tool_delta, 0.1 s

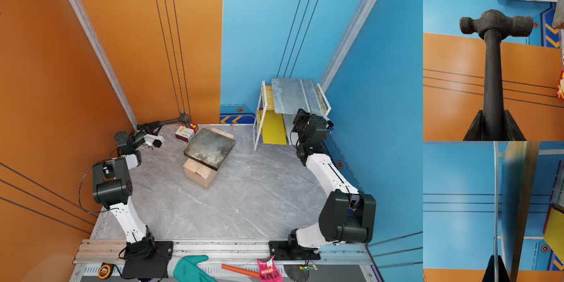R 394 524 599, 18 0 98, 2 100 -1, 2. L -268 609 609, 71 -13 69, 16 99 2, 21. Camera 879, -1 77 63, 100 1 0

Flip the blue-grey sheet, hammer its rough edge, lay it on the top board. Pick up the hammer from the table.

R504503503503497501498 L500500500500500500479
